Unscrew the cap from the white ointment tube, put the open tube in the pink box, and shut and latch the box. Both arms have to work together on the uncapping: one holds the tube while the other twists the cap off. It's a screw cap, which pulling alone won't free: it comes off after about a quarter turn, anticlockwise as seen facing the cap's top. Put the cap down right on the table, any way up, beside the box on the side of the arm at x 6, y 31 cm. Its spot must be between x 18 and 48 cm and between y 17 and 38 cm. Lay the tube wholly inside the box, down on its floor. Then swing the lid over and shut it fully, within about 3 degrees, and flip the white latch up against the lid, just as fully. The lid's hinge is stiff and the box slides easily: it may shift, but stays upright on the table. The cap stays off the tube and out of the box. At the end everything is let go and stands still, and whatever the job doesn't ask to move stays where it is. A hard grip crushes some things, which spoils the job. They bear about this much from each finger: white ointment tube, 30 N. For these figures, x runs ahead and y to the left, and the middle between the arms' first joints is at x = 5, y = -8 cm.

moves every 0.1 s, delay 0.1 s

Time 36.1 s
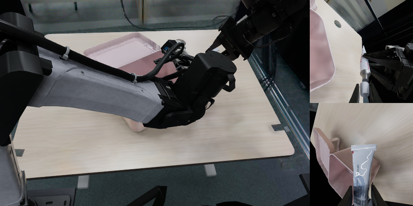C552 R545602370453584527572554457026 L540598355535528589557418503014

R502501502 L495497497
R502501502 L497499498
R502501502 L498500499
R502501502 L498501499
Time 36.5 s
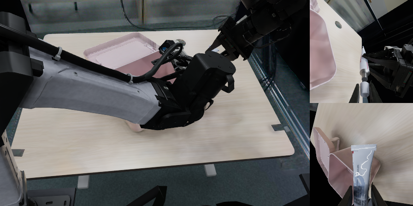C552 R545602370453584527572554457026 L539597354535528590556417504014

R502501502 L498500499
R502501502 L498501499
R501501502 L498500499
L498500499
L494492489496500502500
L490484479491500504500
R499499501504493499500 L484473479489500501500
R497498502509486498500 L481463486490500496500
R496497502513480498500 L476467495489500495500
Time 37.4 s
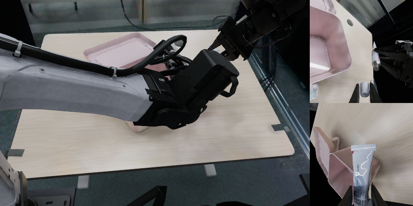C552 R544602370452584527574555461026 L531595346530544585567427514014

R496497502514477497500 L474477500488501496500
R498499500514475495500 L471483505487500498500
R499500500515474495500 L470486506486501499500
R498499502516474496500 L471484504486502498500
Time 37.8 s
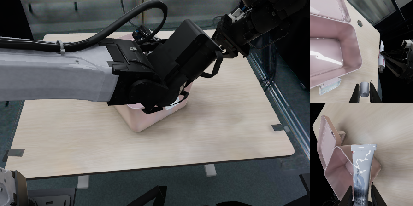C552 R542600371448581528580557483026 L520592345527555579570433524014

R499499501515474496500 L472484504486502498500
R499500500515474495500 L472486503486502499500
R499500501515473495500 L472488503487503499500
R497499502516473496500 L472491503487503500500
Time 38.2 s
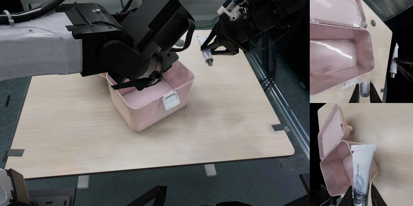C552 R541599371444579526583555511026 L507590346523569569572441536014

R496498503516473496500 L471491503487504501500
R495499503516473497500 L471493503487505501500
R494500503516473496500 L471495503487505501500
R494504504515473496500 L471497502487506502500
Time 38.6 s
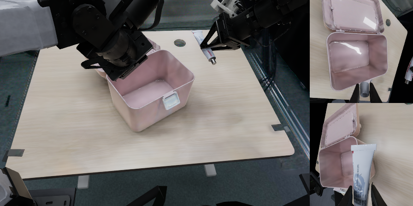C552 R540596371440576524578549540026 L493590346518580557574451546014

R493506504515473496500 L472498502487506502500
R494510503514474495500 L472500502487506502500
R495512503513474494500 L472502503488506502500
R495511503513474494500 L472505504487507502500
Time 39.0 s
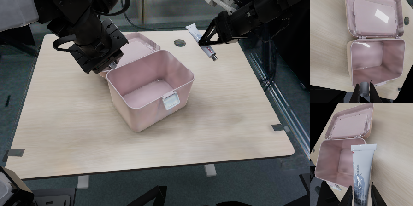C552 R538594372436574521566539564026 L480591346513589543576463553014

R494510504514473495500 L471508505487507503500
R494511503514473496500 L472512506486507503500
R494511503514473496500 L473515505486507503500
R494512502514473495500 L474520505486506503500
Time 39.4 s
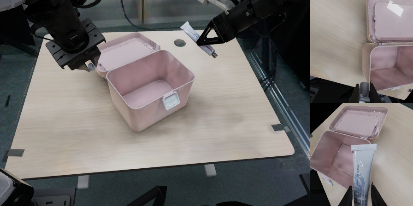C552 R536594373434574516549525583026 L468594345509596528579476557014

R493512503514473496500 L475522506487506503500
R493512503514473496500 L478528506488506502500
R494513503514473496500 L479534504489505502500
R494513503514473496500 L482541501489505502500
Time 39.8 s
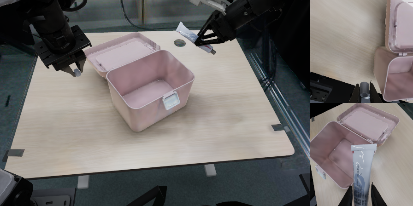C552 R534593374434574511527510596026 L458601347504599516581487558014

R494513503514473496500 L485546501489504502500
R494513504514473496500 L487547501489504502500
R494514504514473497500 L488547500488503502500
R494514504513473497500 L489546500490502502500
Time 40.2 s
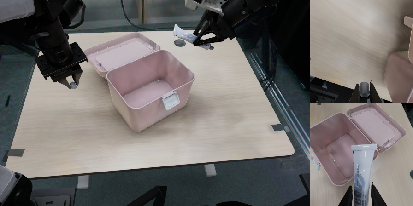C552 R532593375435576506503495600026 L453613347501600507582495557014

R494514503513474497500 L491545500492502501500
R495514503509480498500 L494532498494502500500
R496514502508482498500 L496529498495501500500
R496514502507483498500 L497528500497501499500
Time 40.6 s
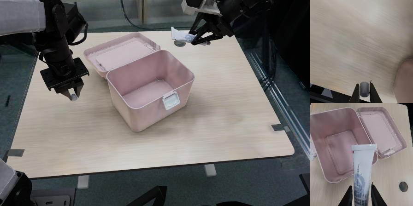C552 R531593376436577502481482596026 L451624347499600501583500556014

R495515502507483498500 L497530498496501499500
R496516501504487498500 L496524496495500500500
R497516500503488498500 L497521497496500499500
R497516499502489498500 L498519499497500499500
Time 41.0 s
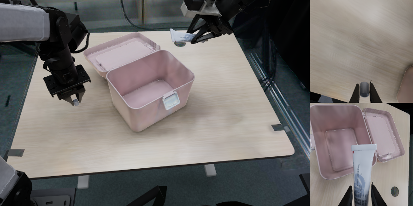C552 R530593376437578500467473591026 L451630347499600501583500556014

R496515500501490498500 L497520498497500499500
R496516499501491498500 L498519498496500499500
R496517499501491498500 L497519498496500499500
R497517499500491498500 L498519498496500499500
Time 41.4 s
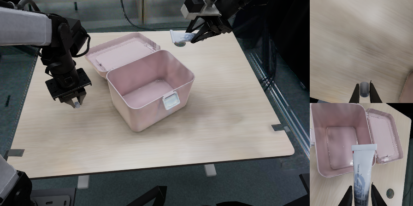C552 R529593377438578500461470587026 L451633347499600501583500556014

R496516499500491498500 L498519498496500499500
R496517499499493498500 L498515498497500499500
R496517498498495499500 L498512497497500499500
R497516498497496499500 L498510497497500499500
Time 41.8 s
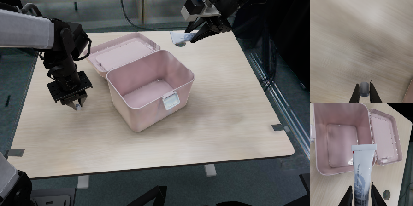C552 R529593377438579499456467584026 L451636347499600501583500556014

R498516497497497499500 L498509498497500499500
R498516497496497499500 L498509499
R498516497496497499500 L498509499
R498517497496497498500 L498509499
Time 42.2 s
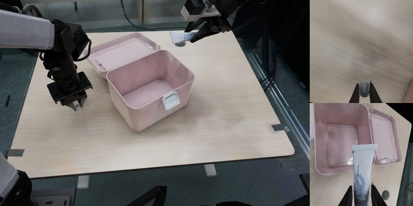C552 R529593377438579499455466583026 L451636347499600501583500556014

R498517496496498498500 L498509499
R498517497496498499500 L498509499
R498517498496498499500 L499507498
R499517496495498498500 L500504498
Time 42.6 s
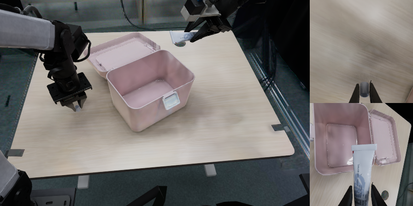C552 R529593378438578499455465582026 L450638347499600500583501556014

R499518496495498498500
R499517496495498498500
R499517496495498498500
R499517496495498498500
R498517496495498498500
R498517497496498498500
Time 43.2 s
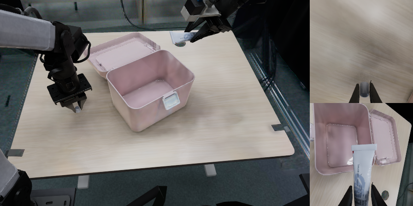C552 R529593377438579499455466583026 L450638346499600499583501556015

R498517497496498499500
R498517498496498499500
R499517497495498498500
R499518496495498498500
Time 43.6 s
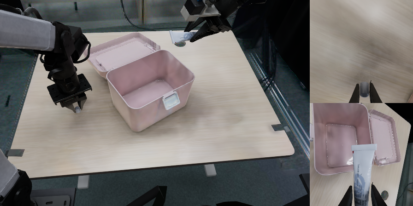C552 R529593378438578499455465582026 L450638346500600498583501556015

R499517496495498498500
R498517497496498499500
R498517497496498499500
R498517497496498498500
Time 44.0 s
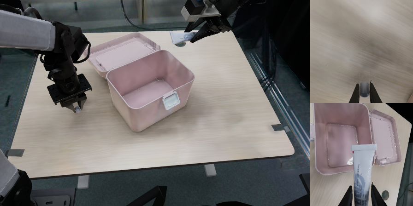C552 R529593378438578499455466583026 L450638346500600498583501556015

R499518495495498498500
R499517496495498498500
R486522491495498499500 L500501500
R473526486495498500500 L500502500
R467530483494498500500 L499503500
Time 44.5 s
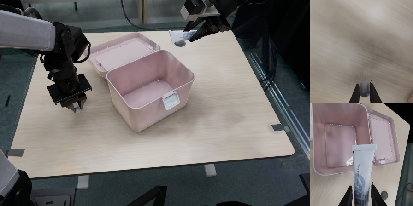C552 R527592378436577500456463582026 L450638346500600499583501556015

R463538477491499499500 L499503500
R462543479491500498500 L500503500
R467542481491501497500 L500502500
R468545481491501497500 L500502500
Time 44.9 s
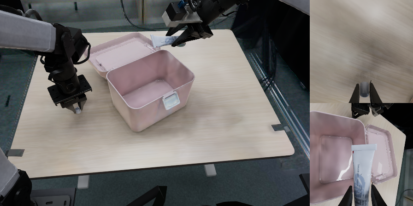C552 R515595373432574499455461580026 L450639347500600499583501556015

R466544484492502498500 L500503500
R471541485493502497500 L500503500
R474549485492502496500 L500503499
R473550487494502497500 L500503500
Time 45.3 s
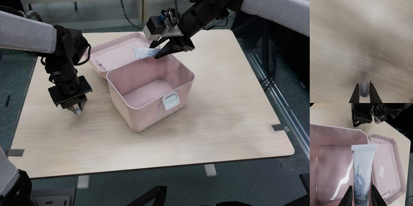C552 R504601368431572496456462581026 L450640347500600499583501556015

R480545489494502497500
R494558489494501490500 L500502500
R503569492494501485500 L500503500
R509575495496501482500 L500504499
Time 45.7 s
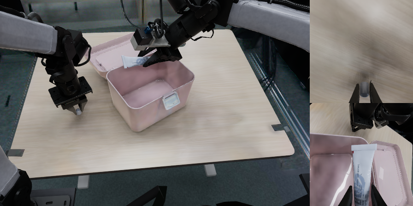C552 R497607366430571497457462582026 L450641347500600499583501556015

R513578496497501480500 L500504499
R514572496498500482500 L500503499
R514565495499499484500 L500503500
R513558494498499485500 L500502500
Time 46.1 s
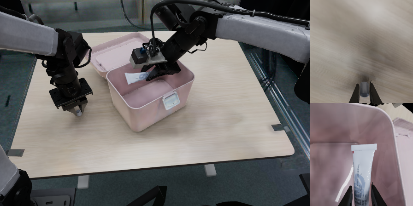C552 R500622366440580497455469583026 L450643347500600499583501556015

R511548493498498488500
R509545493498498489500 L500501500
R507539494499498491500
R507539493498498491500 L500501500
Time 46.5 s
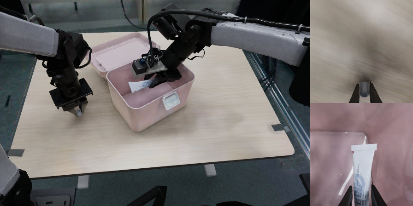C552 R502629367446584498453472584026 L450643347500600499583501556015

R507538493498498491500 L500501500
R507538493498498491500 L500501500
R506534494498498492500 L500501499
R505531494499498493500 L500501499
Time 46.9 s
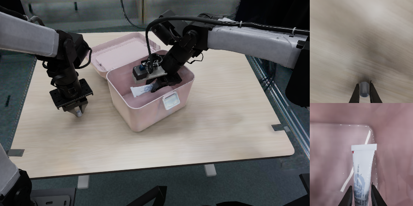C552 R504635366451587497451475584026 L450643347500600499583501556015

R504529494499498494500
R504526494499498494500
R504526493498498495500
R503525493498498495500
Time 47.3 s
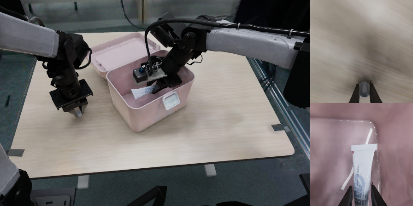C552 R504636367452588498451475584026 L450644346500600498583501556015

R503524493498498495500
R503524493498498495500
R503523493498498495500
R503522493498498496500
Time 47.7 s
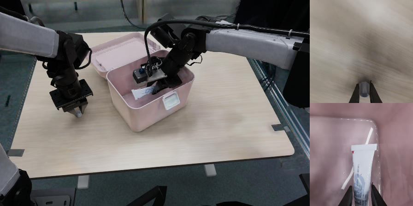C552 R504637367453588498451476584026 L450644346500600498583501556015

R502522493498498496500
R502522493498498496500
R502522493498498496500
R502522493498498496500
R502522493498498496500
R502519494498498496500
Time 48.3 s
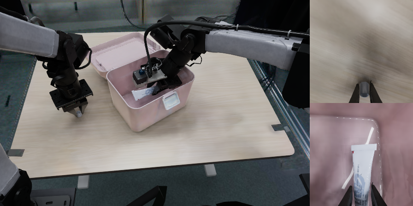C552 R505638366454589497450477584026 L450644346500600498583501556015

R502513496499498497500
R501504499
R501503499
R501503499
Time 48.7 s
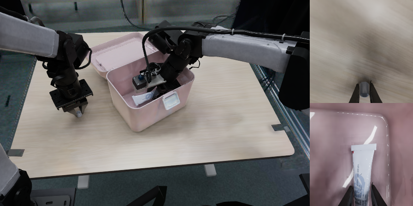C552 R505641365456590496449478583026 L450644346500600498583501556015

R501503499
R501503499
R501504499
R501503499
R501503499
R501503499
R501503499
R501503499
R501503499499500499517 L500500500500500500540
R501503500499500500516 L500500500500500500540
R501502500500500500509 L500500501500500500527
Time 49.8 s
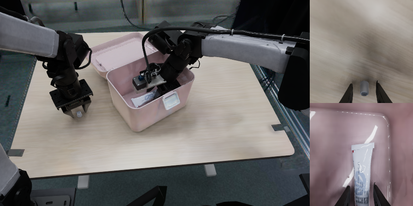C552 R505642365456590495448479583037 L450644346500600498583501556044

L500500501500500500509
R501502500
R501502500
R501502500
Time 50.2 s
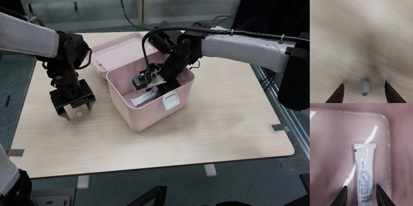C552 R505642365456590495448479583041 L450644346500600498583501556062

R501502500
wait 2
R495480499499500506500 L500478501
R489458498498500512500 L501455501
R487444497498500515500 L502454507506499494500
R486431497498501518500 L504462515514498489500
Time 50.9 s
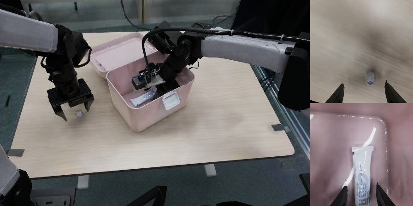C552 R503641365453588495448477582041 L450639344499600493583505556062

R485421498498501519500 L503474509513497486500
R490433498498501515500 L503485503508499490500
R492435498498502515500 L503490499506499489500
R494432499499503517500 L504490502508499487500
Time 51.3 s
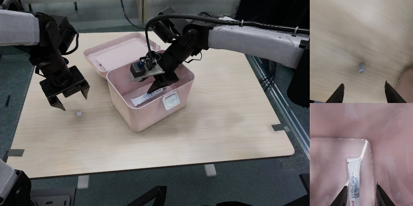C552 R499629364443582494451472582041 L450632348510599505581490558062

R495423498500503518500 L503487503509498485500
R507421495500504518500 L505484506510499483500
R516425494501504518500 L506485507511499482500
R522438494500504514500 L506486506510500484500
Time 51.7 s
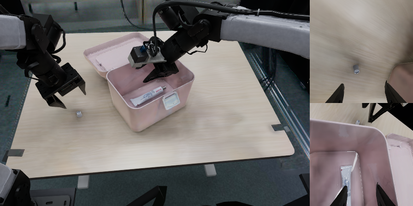C552 R497615363431572497457462582041 L450630350523596514576473559062

R532449497500502514500 L506486508510500483500
R540459499500500514500 L506485512512499482500
R540467498499499512500 L505486511511499484500
R541471497500496513500 L506486510510499485500
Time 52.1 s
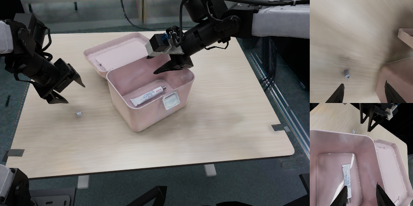C552 R506605362422563500464456582041 L449628354537590525568456558062

R543475493502492514500 L505485512511499485500
R547479491503489514500 L504485514511499484500
R548482490504488514500 L503486514511499484500
R546484488505487515500 L503488516510499483500
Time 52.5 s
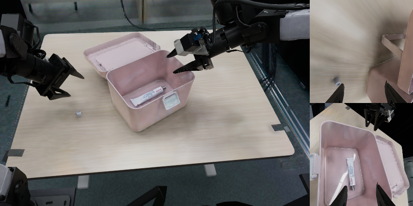C552 R519605362416555497465451580041 L449625360548580537560440553062

R545486485505486516500 L502491515509498483500
R544489483505485516500 L502494515507498482500
R544490482506485517500 L502495514506498482500
R542491481507486517500 L501495514506498482500
